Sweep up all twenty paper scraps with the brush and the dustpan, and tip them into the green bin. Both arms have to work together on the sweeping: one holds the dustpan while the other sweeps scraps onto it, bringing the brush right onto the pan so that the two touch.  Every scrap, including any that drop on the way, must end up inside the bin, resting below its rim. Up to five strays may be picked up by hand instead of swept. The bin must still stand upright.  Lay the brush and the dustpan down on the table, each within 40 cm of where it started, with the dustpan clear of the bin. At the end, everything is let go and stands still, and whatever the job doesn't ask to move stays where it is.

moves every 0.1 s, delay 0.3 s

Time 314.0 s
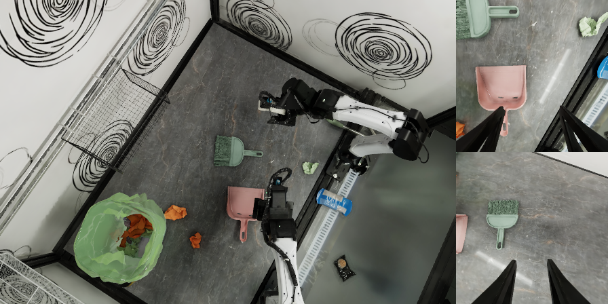C579 R539770338440580505509500600046 L540777257506596528599497489082

L526506515492496503500
L526506515493496503500
L526506514493497503500
L525506514493496503500
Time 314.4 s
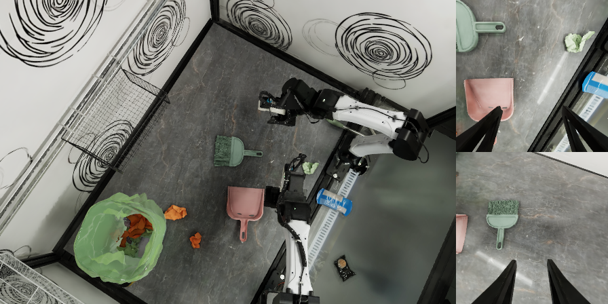C579 R539770338440580505509500600046 L552777268505597525600497491090

L524507514493496503500
L525508514493496504500
L525508513493496504500
L524508513493496504500
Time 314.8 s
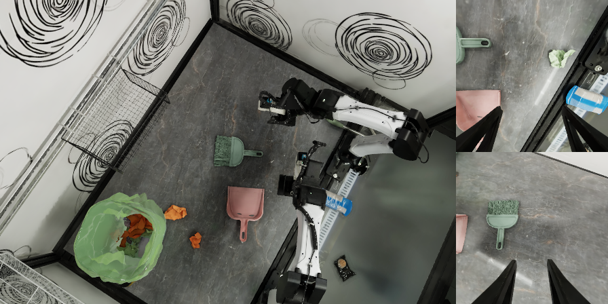C579 R539770338440580505509500600046 L563777278506597524600496492090

R500500500 L520508510493497504500
L512509504493497504500
L507509499493497504500
L504509497493497504500
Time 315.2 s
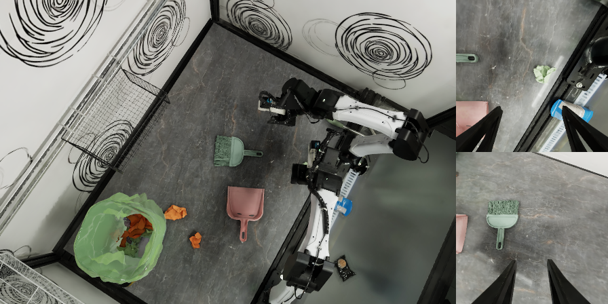C579 R539770338440580505509500600046 L575777287505597524600496493090

L504508498494498504500
L504508497494499504500
L502509495494499504500
L500509494494499504500
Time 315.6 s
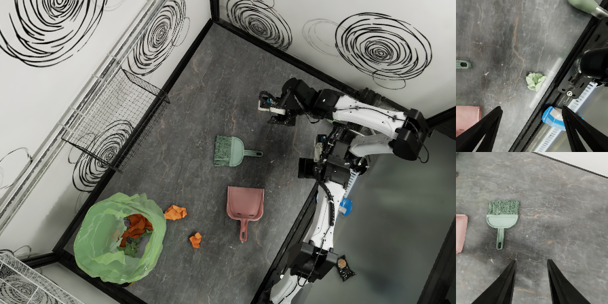C579 R539770338440580505509500600046 L580778292505597524600496496090

L498509493494499504500
R501503502500501498500 L495509493495499504500
R501505504500502497500 L494509492495499504500
R501506505500503496500 L493509492495499504500
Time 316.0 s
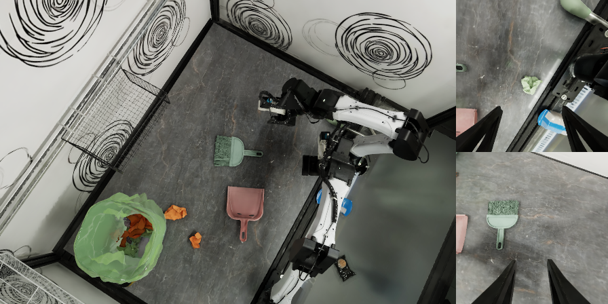C579 R539770338440580505509500600046 L583778294505597524600496496090

R502506505500502496500 L493508492495499504500
R502507504499502496500 L493508492495499504500
R503508503499502496500 L493508492495499504500
R503508503499502496500 L493509492495500504500
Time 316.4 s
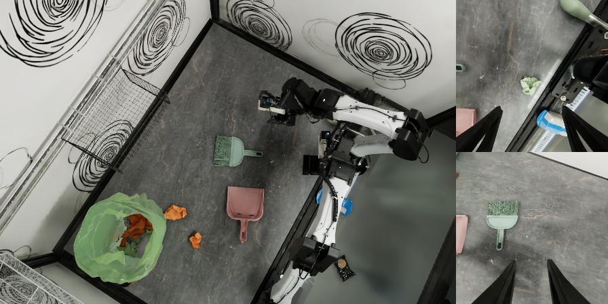C579 R538770338440580506509499600046 L583778294505597524600495497090

R503508502499502496500 L493509491495500504500
R503508503499502496500 L493509491495500504500
R503508503499502496500 L493509491495500504500
R504508503499502496500 L493509491495500504500
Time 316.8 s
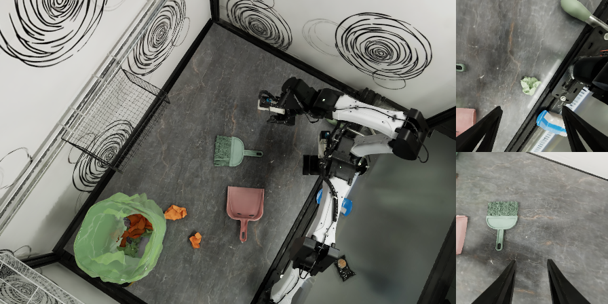C579 R538769339440580506509499600046 L583778295505597524600495498090

R503508502499502496500 L493509491495500504500
R503508502499502496500 L493509491495500504500
R503508502499502496500 L494509492496500504500
R504508503499502496500 L495508494496500503500
R504508503499502496500 L497506495497500502500
R503507502500502496500 L498505496
R503506502500502497500 L499504497
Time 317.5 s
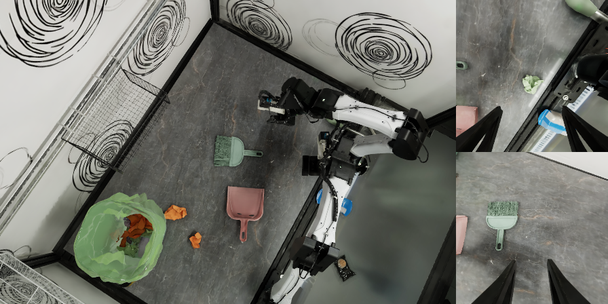C579 R538770339440580506509499600046 L582778294503598522600497498090

R503506502500502497500 L499502498
R503506502499502497500 L499502498
R503506502499502497500 L499502498
R503506502499502497500 L499502498
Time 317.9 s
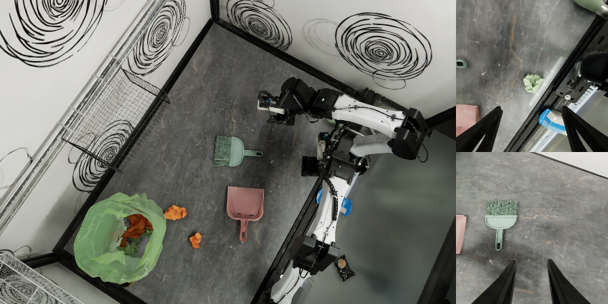C579 R538770339441580506509499600046 L582779293502598520600498498090

R503506502499502497500 L499502498
R503506501499501497500 L499502498
R503505501 L499502498
R503503500 L499502498
R503502500 L499502498
R502502500 L499502498
R502502500 L499502498
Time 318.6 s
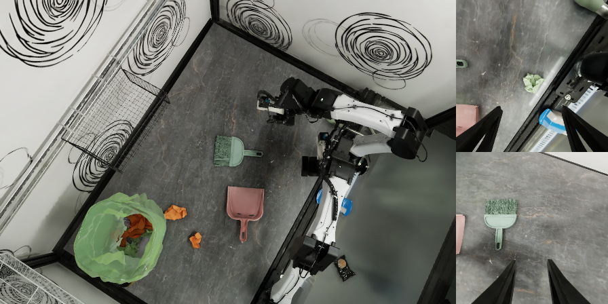C579 R538771339442581506510500600046 L582779293502598520600498498090

R502501500 L499502498
R502502500 L499502498
R502502500 L499502498
R502502500 L499502499
R502502500
R502502500
R502502500
hold
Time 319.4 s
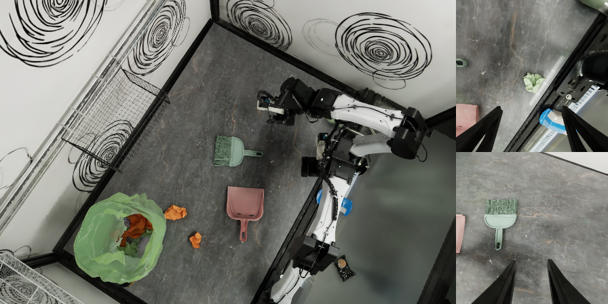C579 R538771339442581506510500600046 L582780293502598520600499499090

hold
hold
hold
L500499501504507497500
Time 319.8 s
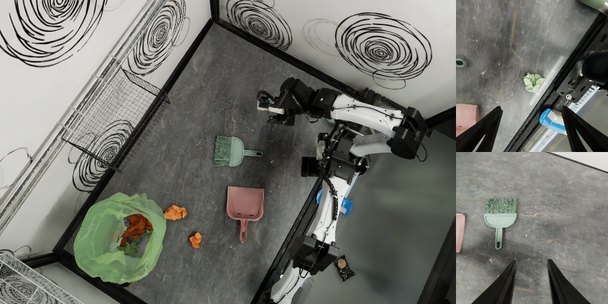C579 R539771339443582505510500600046 L582780293502598520600499499090

L500498503507513494500
L501495505511519492495
L504480514517523489495
L504470520521524488491
L504469521522525488492
L505473518521527489491
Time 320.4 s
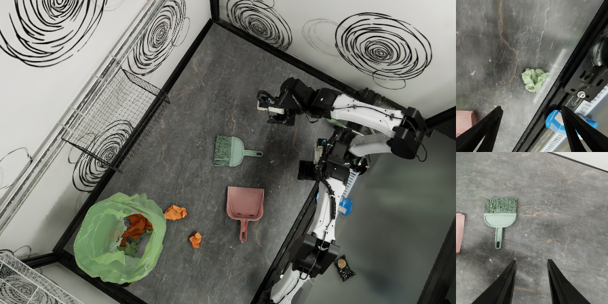C579 R539771339443582506510500600046 L581788289504599516599499487088

L506475516520528489495
L506475515520528490493
L506473515520528490495
L508480514519525490494
